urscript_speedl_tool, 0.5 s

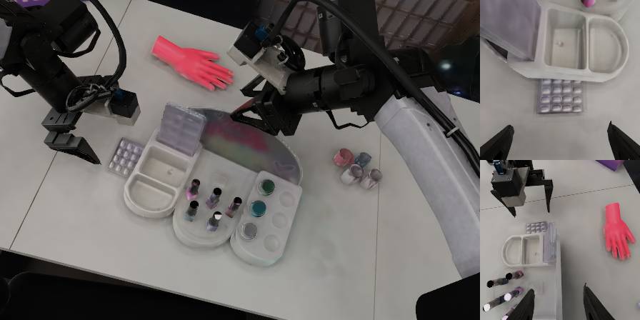R 118 514 378, -63 73 25, 38 0 93, 46. L -89 648 377, 55 81 -17, -30 0 -96, 92. Camera 711, 19 86 47, 98 -21 0

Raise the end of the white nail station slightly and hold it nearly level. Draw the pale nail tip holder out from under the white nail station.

speedl(in_tool([-0.012, -0.003, 0.058, 0.00, 0.00, 0.00]), a=5) # right
rq_move(141) # right
speedl(in_tool([0.004, 0.000, 0.065, 0.00, 0.00, 0.00]), a=5) # left
rq_move(0) # left
